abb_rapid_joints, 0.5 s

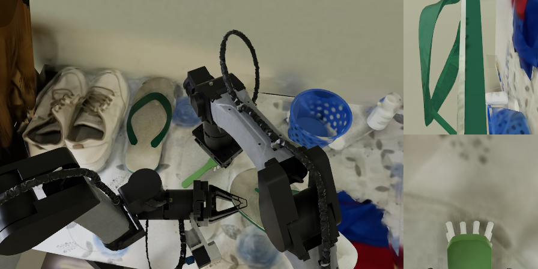R joints 34 143 124 -71 4 74, 405 -45 22, 5 -5 -100, -64 -77 1, 49. L joints -46 125 43 82 34 95, 263 -103 111, 16 -99 1, 9 1 -100, 10. Camera -8 -74 799, 51 9 -85, 16 -99 0
T_ROB_R: MoveAbsJ [34.2,143.3,124.4,-70.9,3.9,74.4], vmax, fine, tool0;
T_ROB_R: g_MoveTo 48.5;
T_ROB_L: MoveAbsJ [-46.2,124.7,43.3,82.0,34.3,94.6], vmax, fine, tool0;
T_ROB_L: g_MoveTo 9.8;

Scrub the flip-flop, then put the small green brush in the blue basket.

T_ROB_R: g_MoveTo 0.0;
T_ROB_L: g_MoveTo 0.0;
